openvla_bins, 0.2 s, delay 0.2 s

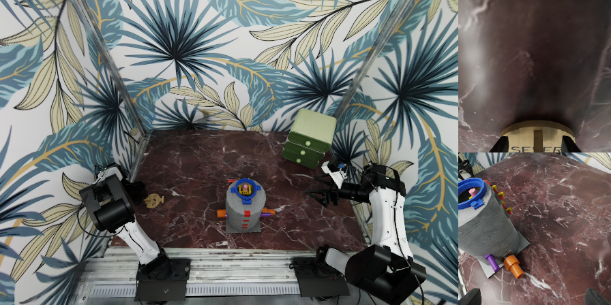R 320 124 718, -75 -5 66, 59 -50 63, 83. L -401 226 909, 24 56 79, -13 -79 60, 42. Camera 890, 2 -61 -79

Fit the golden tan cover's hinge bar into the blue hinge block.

128 128 128 128 128 128 240 128 128 128 128 128 128 121
